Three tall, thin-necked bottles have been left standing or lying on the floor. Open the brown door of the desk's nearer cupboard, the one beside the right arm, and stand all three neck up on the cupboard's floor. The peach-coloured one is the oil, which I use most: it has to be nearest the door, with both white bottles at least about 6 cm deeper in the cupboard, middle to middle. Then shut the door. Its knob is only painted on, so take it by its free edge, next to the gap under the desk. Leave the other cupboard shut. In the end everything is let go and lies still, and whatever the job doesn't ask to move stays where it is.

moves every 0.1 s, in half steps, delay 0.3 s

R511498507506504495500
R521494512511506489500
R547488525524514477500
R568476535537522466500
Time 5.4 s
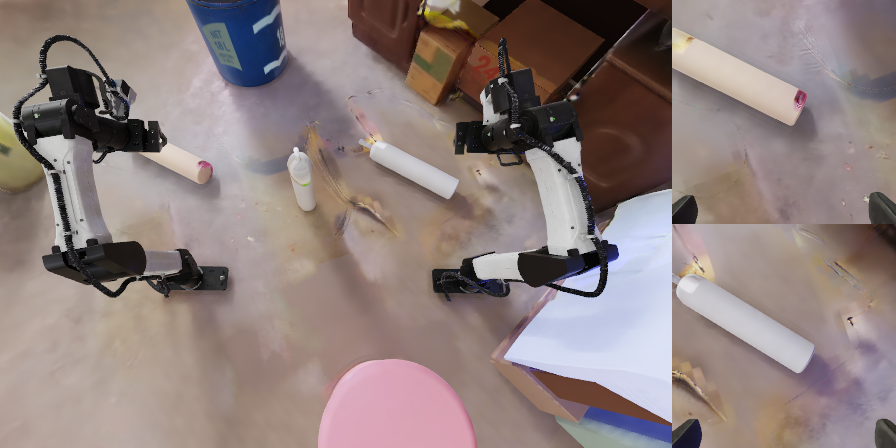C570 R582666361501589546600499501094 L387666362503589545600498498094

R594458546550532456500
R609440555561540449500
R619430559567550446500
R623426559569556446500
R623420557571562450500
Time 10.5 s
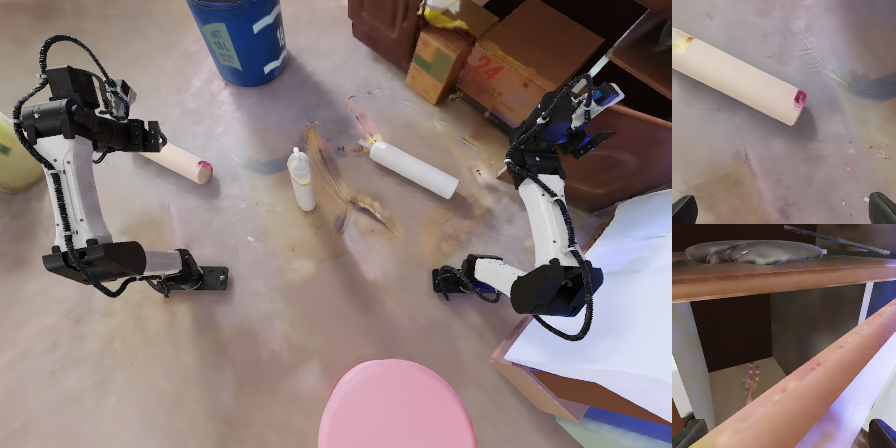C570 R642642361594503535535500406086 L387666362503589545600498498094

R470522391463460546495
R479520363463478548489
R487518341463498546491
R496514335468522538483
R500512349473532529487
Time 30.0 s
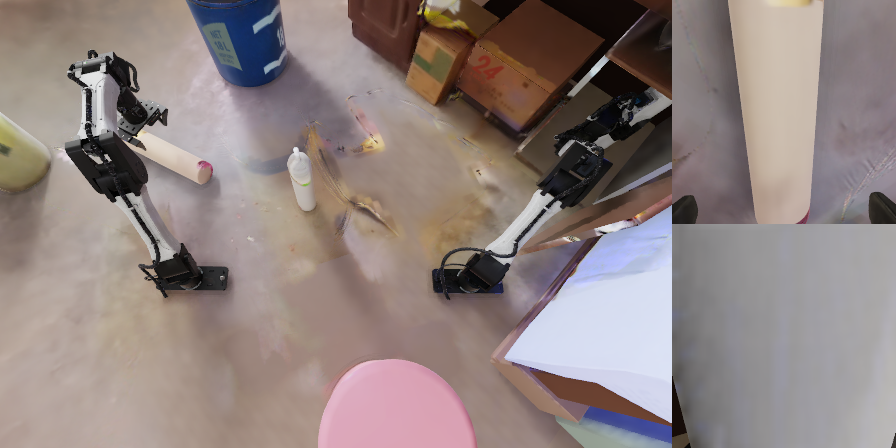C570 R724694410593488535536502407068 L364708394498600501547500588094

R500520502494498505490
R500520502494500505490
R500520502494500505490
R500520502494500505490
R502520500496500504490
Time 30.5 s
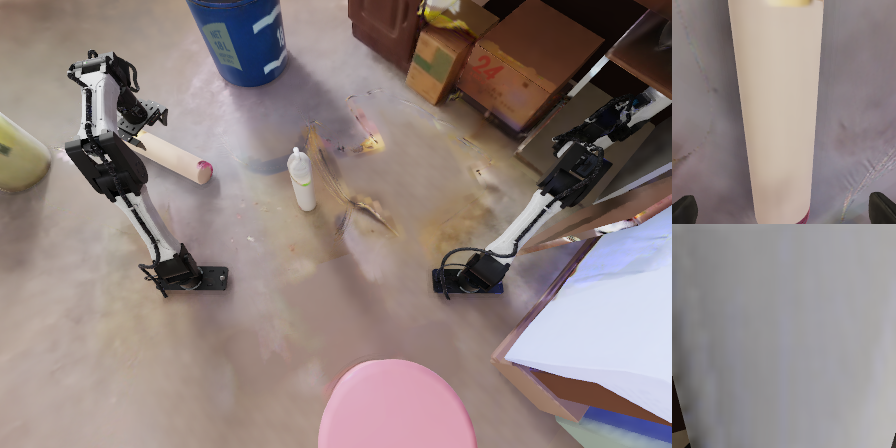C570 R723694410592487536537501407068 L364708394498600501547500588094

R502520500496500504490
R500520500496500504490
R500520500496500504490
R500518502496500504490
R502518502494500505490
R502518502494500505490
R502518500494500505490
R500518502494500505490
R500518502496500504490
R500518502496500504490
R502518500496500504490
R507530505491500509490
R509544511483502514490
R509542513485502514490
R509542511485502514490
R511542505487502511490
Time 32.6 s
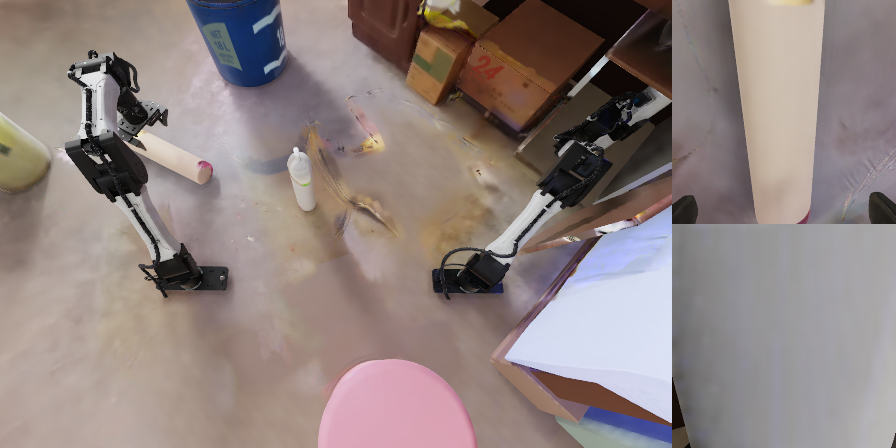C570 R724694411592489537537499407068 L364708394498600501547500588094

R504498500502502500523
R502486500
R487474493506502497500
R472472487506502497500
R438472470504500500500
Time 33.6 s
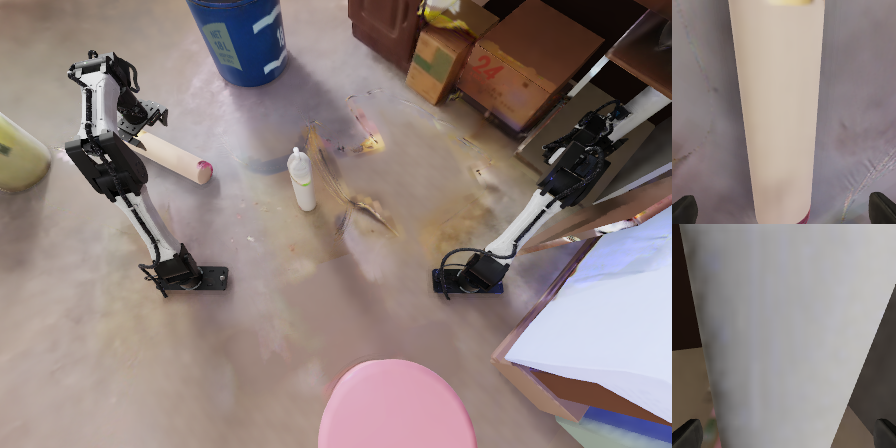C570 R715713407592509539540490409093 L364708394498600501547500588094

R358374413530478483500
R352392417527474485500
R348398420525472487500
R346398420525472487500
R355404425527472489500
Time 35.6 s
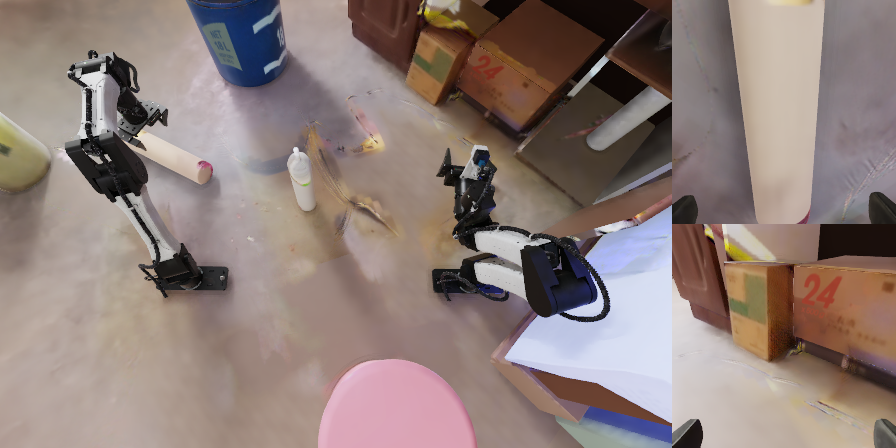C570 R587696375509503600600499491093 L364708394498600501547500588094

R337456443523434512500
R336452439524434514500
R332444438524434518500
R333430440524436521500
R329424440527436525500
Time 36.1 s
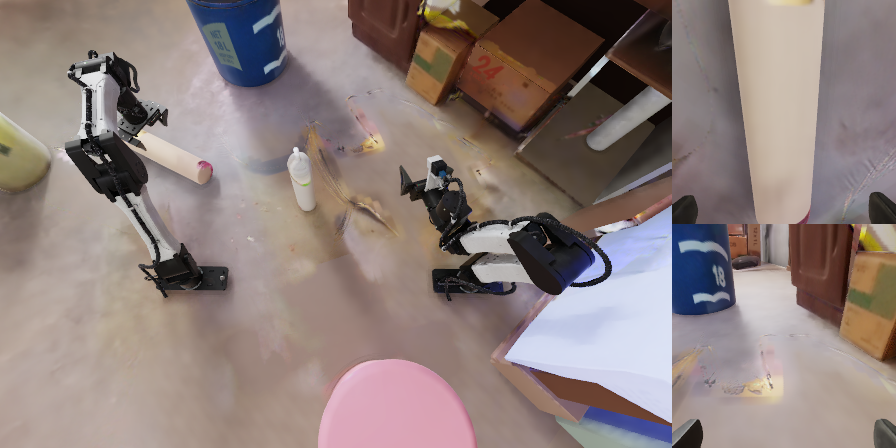C570 R553701367465506594594498535093 L364708394498600501547500588094

R330428438525438525500
R333432444523442528500
R337430447523446528500
R359428461523456530500
R380430469521464528500
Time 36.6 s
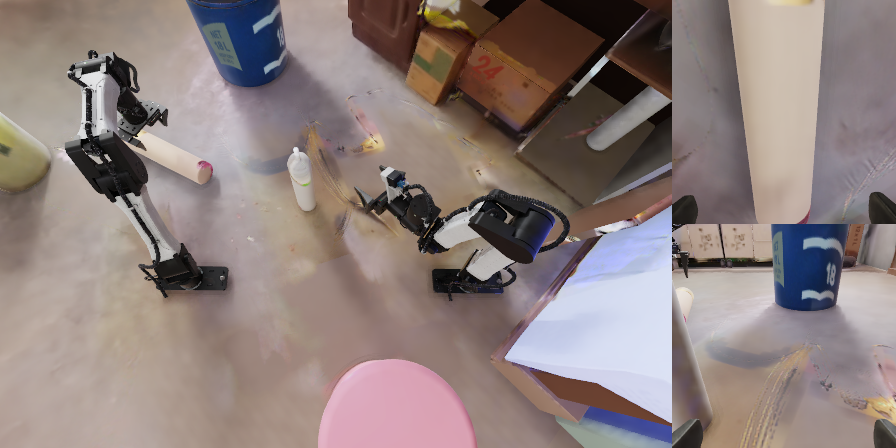C570 R518703356430504571571499570093 L364708394498600501547500588094

R419432477519476526500
R444436480517482524500
R472438483515488523500
R486442485514492521500
R496442486512494519500
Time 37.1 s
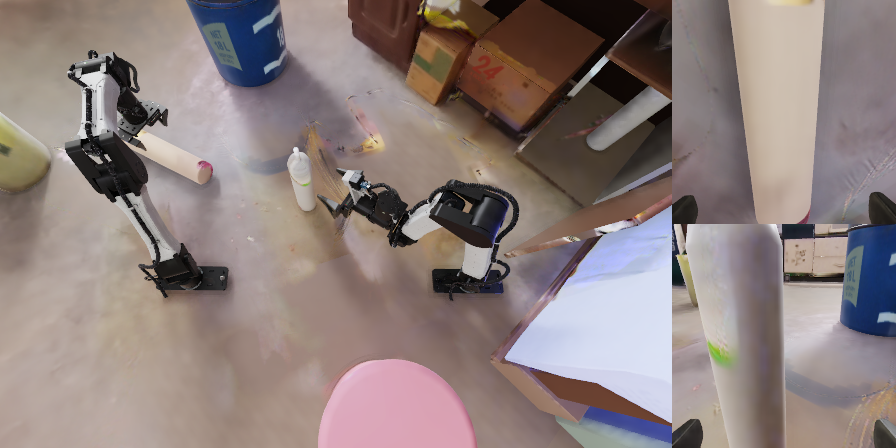C570 R493702352415496553553500585093 L364708394498600501547500588094

R497442488512496519500
R499444488512496519500
R499444488512496519500
R499446490512498517500
R499454492510498515500
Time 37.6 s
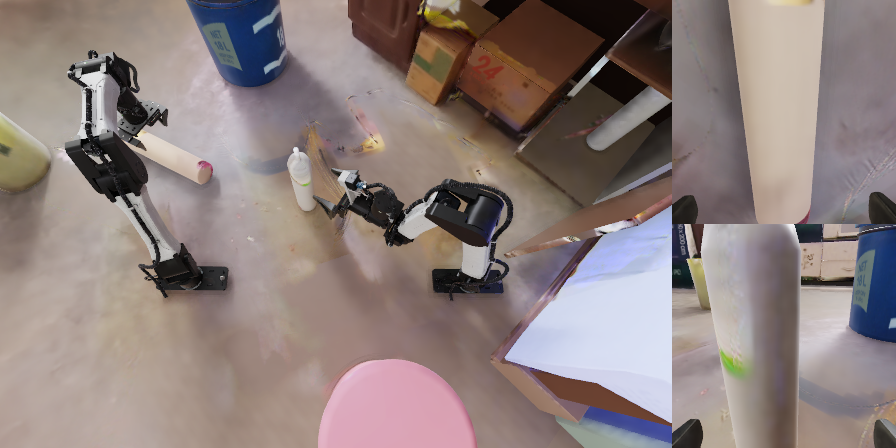C570 R490701351414495550551500586093 L364708394498600501547500588094

R502464496507500511500
R502476498505500508500
R502486500
R502492500
R502494500
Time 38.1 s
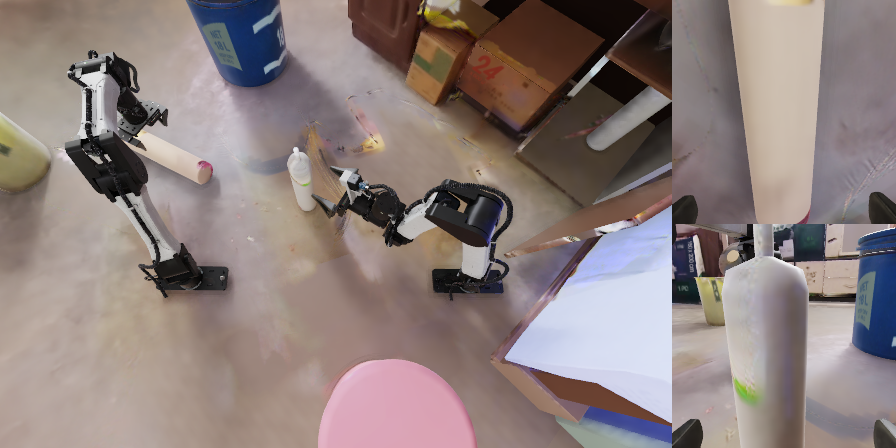C570 R490696350414487549549500587093 L364708394498600501547500588094

R500496500
R500496500
hold
hold
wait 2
R500504500
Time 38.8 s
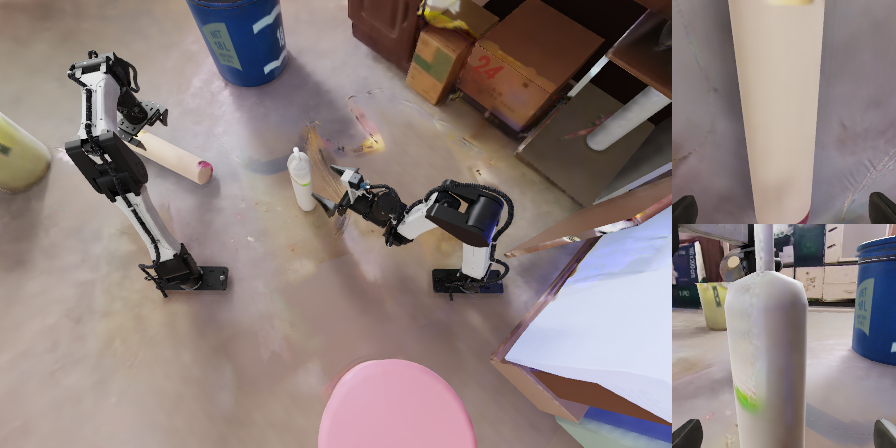C570 R490694350414485549549500587093 L364708394498600501547500588094

R500504500
R476516499497498492500
R450528499496494486500
R430526508496494484500
R428538518494496481500
R429554528492498479500
R431566534491500477500
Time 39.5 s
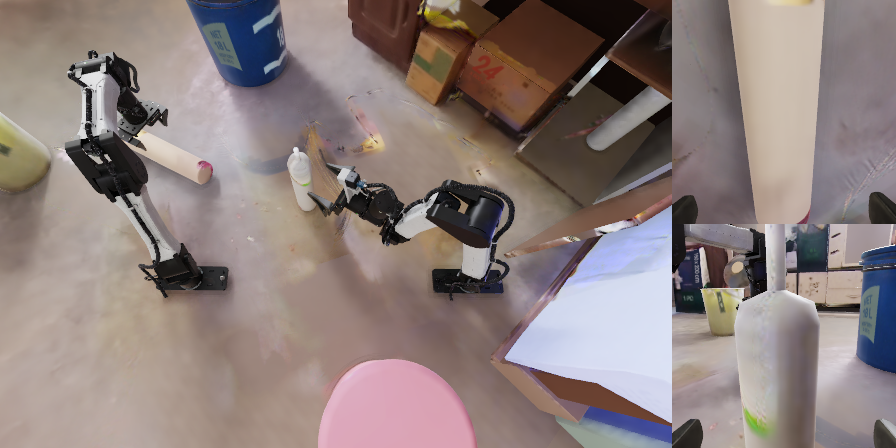C570 R486690350414482547548500588093 L364708394498600501547500588094

R443566528492500479500
R452564523494500481500
R469564515494500483500
R481566508494500483500
R497556506493500487500
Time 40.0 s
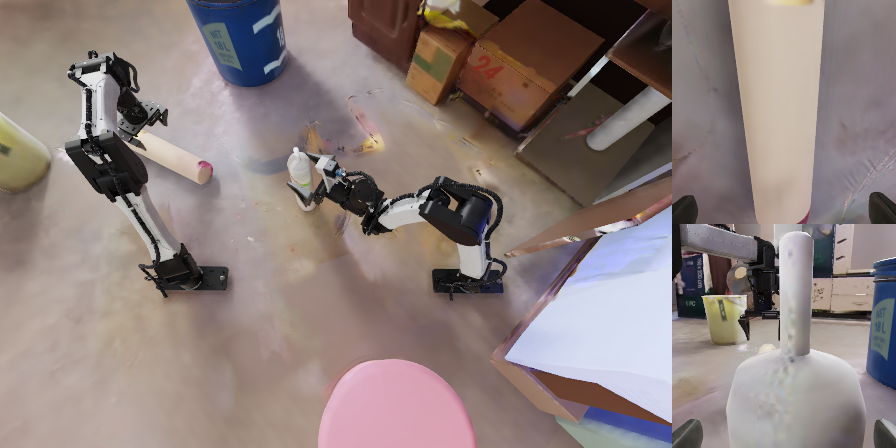C570 R474685354413481546547499589093 L364708394498600501547500588094

R505542508495502492500
R505542508495502492460
R505542508495502492460
R505542508495502492460
R505542508495502492460
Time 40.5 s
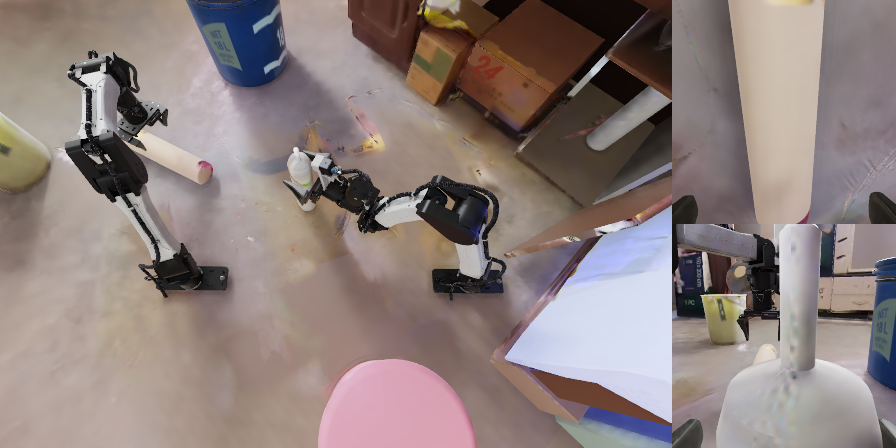C570 R472685355413481546547499588084 L364708394498600501547500588094

R505542508495502492460
R505542508495502492460
R505542508495502492490
R505516506495502494490
R502492504498500498490
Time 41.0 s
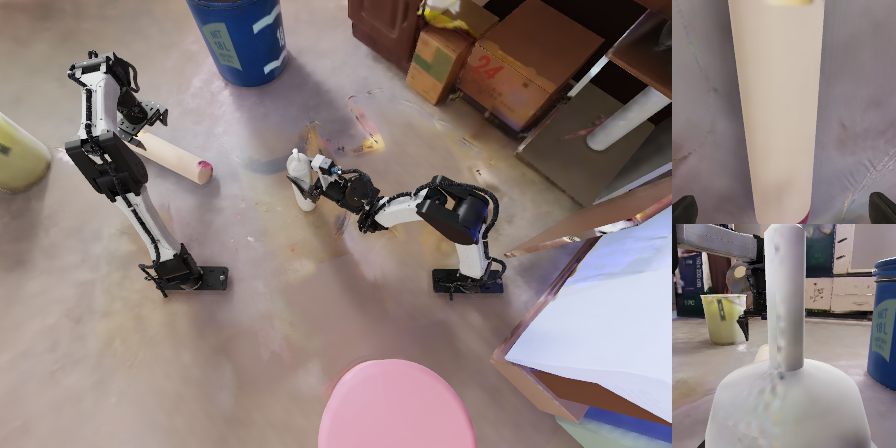C570 R472685355413481546547499588058 L364708394498600501547500588094

R502450502498500500490
R504410500500500502490
R504388500
R506366499503500508490
R506356499506500515490
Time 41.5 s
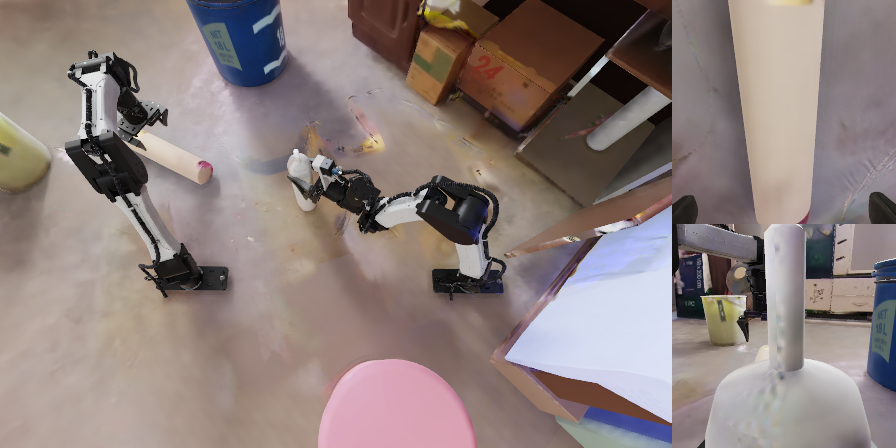C570 R472685355413482546547499588058 L364708394498600501547500588094

R508348497510500521490
R510346497513500527490
R511346495515500531490
R513346495516500534490
R513344495518500536490
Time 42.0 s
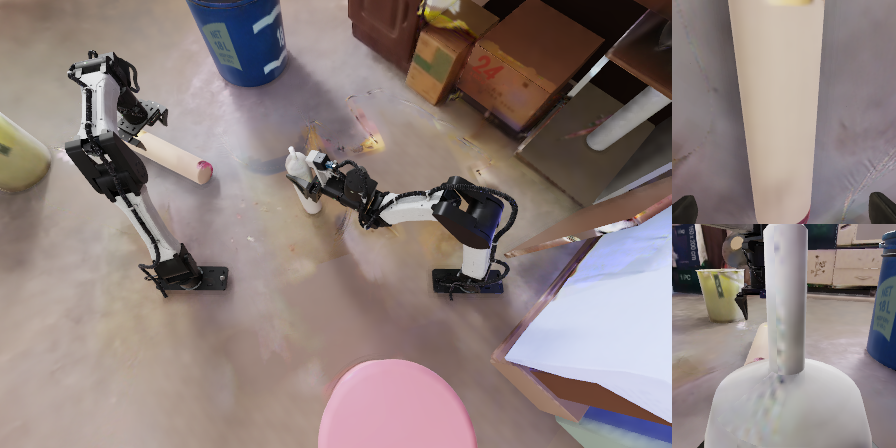C570 R471686355412496546547499589058 L364708394498600501547500588094

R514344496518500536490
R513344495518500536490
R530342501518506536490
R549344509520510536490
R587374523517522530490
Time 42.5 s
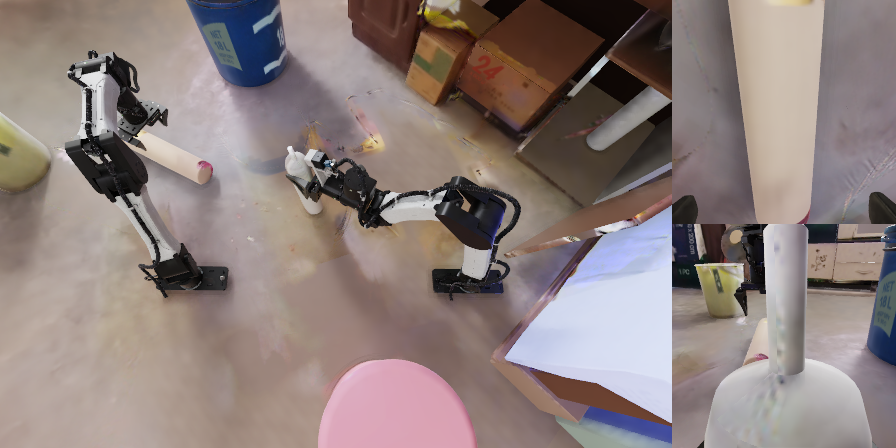C570 R471686356411498546546499589058 L364708394498600501547500588094

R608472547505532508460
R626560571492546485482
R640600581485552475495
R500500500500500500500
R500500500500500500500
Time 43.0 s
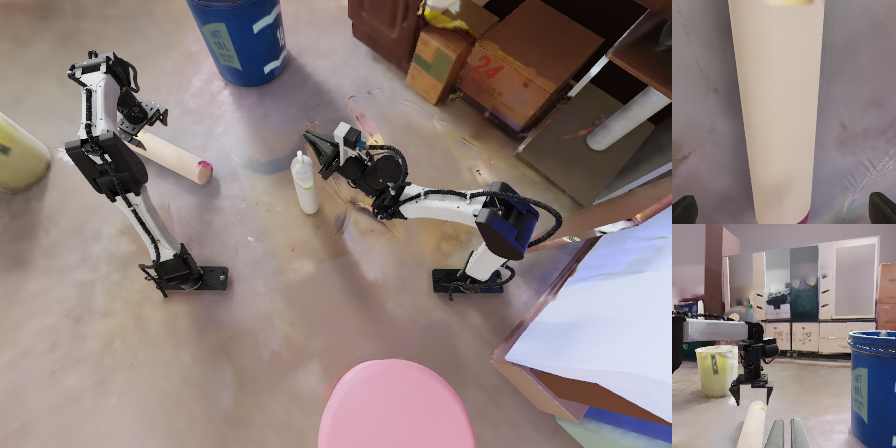C570 R485649356421465550553500585002 L364708394498600501547500588094

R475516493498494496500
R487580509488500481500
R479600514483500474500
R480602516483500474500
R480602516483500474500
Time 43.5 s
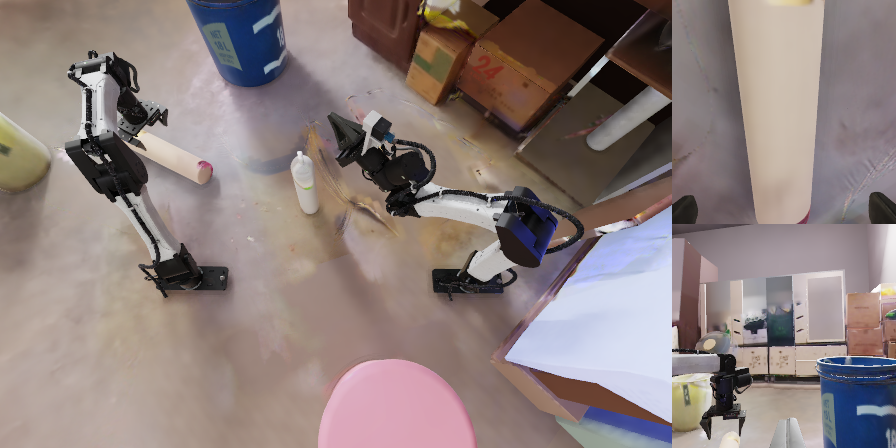C570 R496638359430454554560502580000 L364708394498600501547500588094

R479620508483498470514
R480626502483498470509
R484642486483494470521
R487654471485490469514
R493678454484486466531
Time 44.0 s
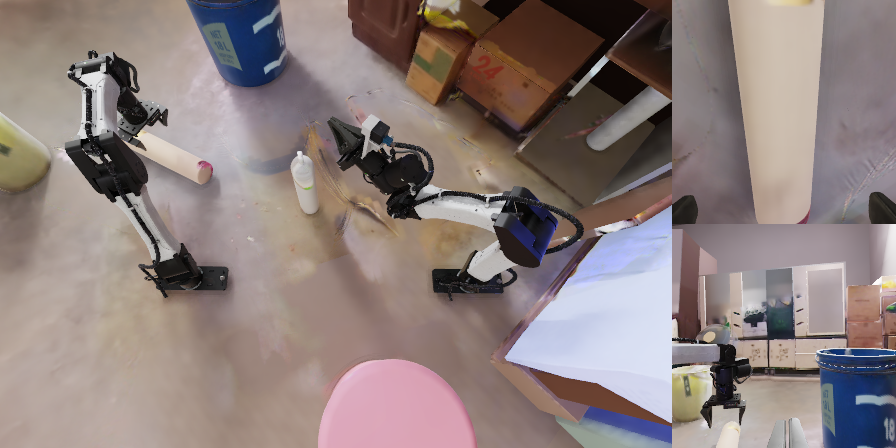C570 R496644359428458555560501580006 L364708394498600501547500588094

R493684438484482466523
R491686433484480466533
R491684435484480467522
R488658445487482471529
R485634453487484473518
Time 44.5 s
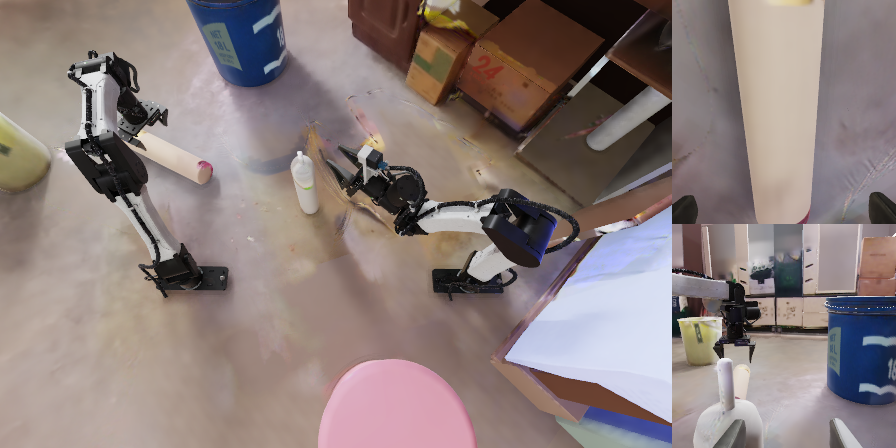C570 R498671353419477554556499583051 L364708394498600501547500588094

R482594466492486481518
R481574474494488485509
R488560481495492489505
R490548483495494489500
R494538485497496490500
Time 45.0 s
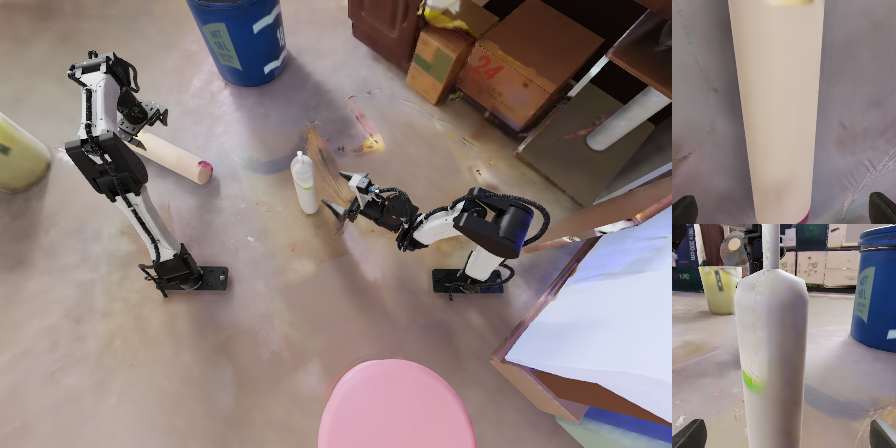C570 R496693345413493549549498587088 L364708394498600501547500588094

R495536487497496492500
R497536488497496492500
R497538488497496490500
R497536490497496490500
R499526492497498492500
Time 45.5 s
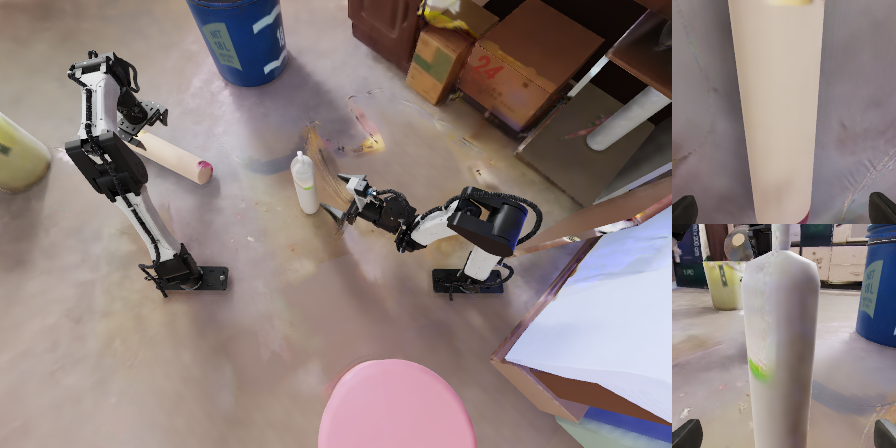C570 R495696344412494547547498588093 L364708394498600501547500588094

R500516496
R500510498
R500506500
R500506502
R500506502
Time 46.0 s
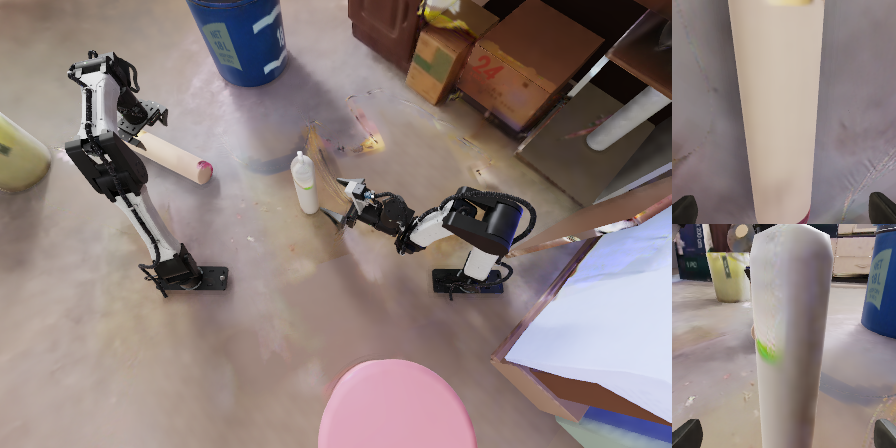C570 R495700342411498545545498589093 L364708394498600501547500588094

R500506502
R500506502
R500504502
R500504502
R500504502
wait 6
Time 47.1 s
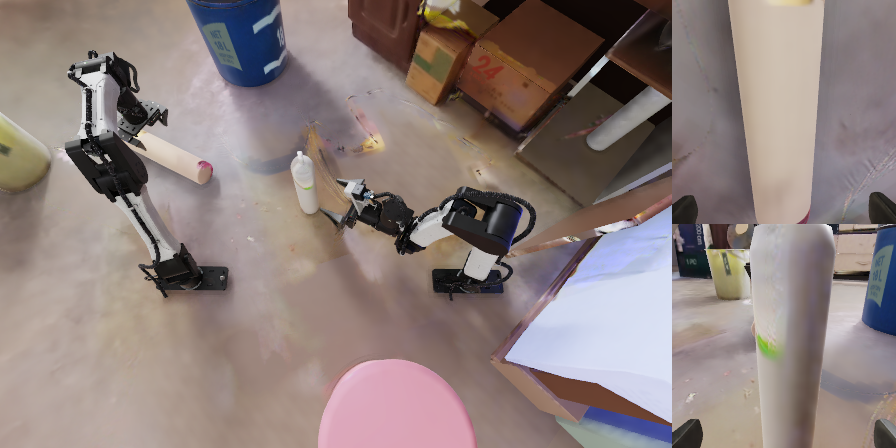C570 R495701342411499545545498589093 L364708394498600501547500588094

hold
R500498500500500502460
R500498500500500502460
R500498500500500502460
R500498500500500502460
R500498500500500502460
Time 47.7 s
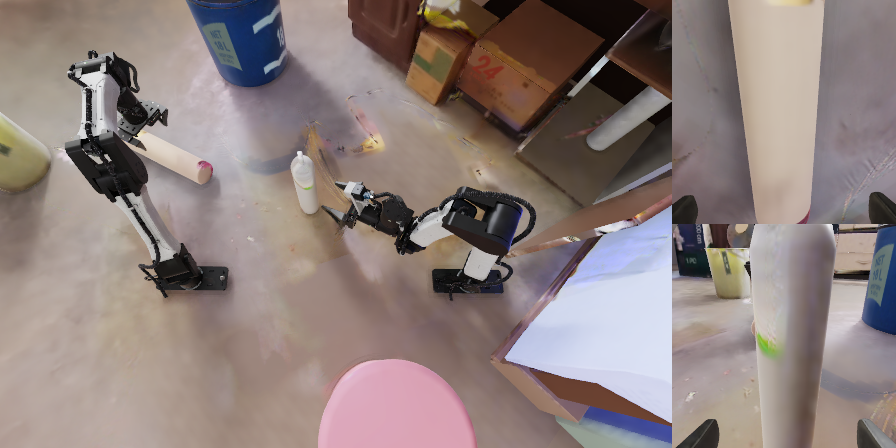C570 R495701342411499545545498589064 L364708394498600501547500588094

R500498500500500502474
R500496500500500502492
R500494500
R500494500
R500494500
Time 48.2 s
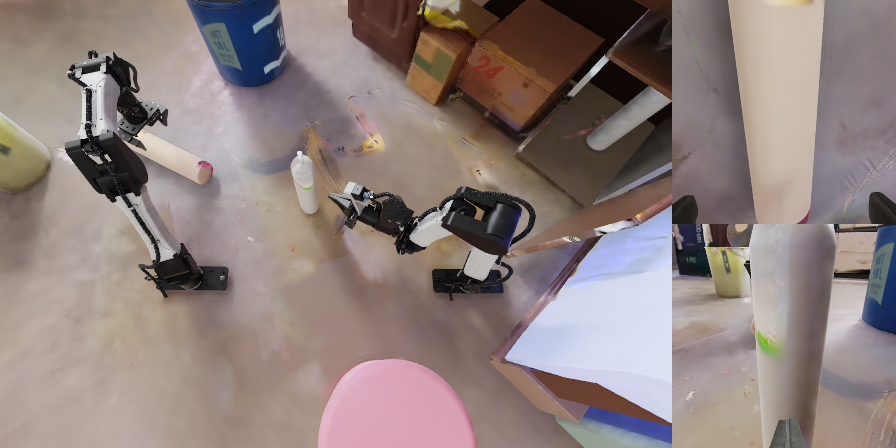C570 R495701342411500545545498589000 L364708394498600501547500588094

R500494500
R500494500
R500494500
R500494500
R500494500
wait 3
R500498500500500500540
R500498500500500500540
R500498500500500500540
R500498500500500500540
R500498500500500500540
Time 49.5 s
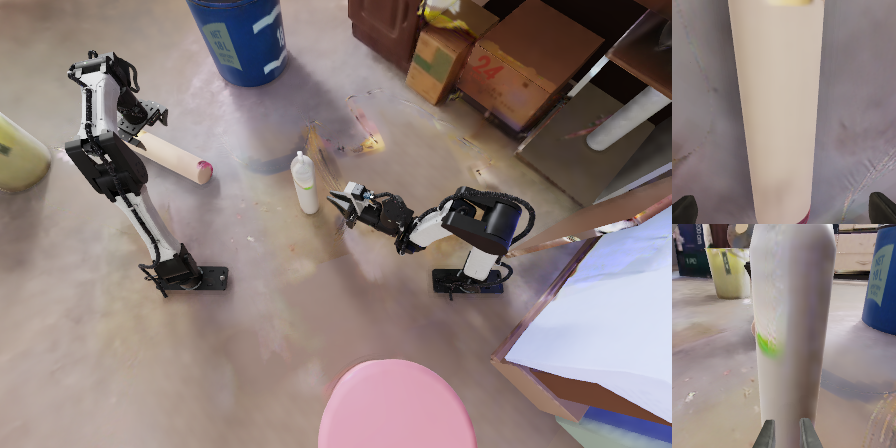C570 R495701342411499545545498589026 L364708394498600501547500588094

R500498500500500500528
R500498500500500500512
hold
hold
hold
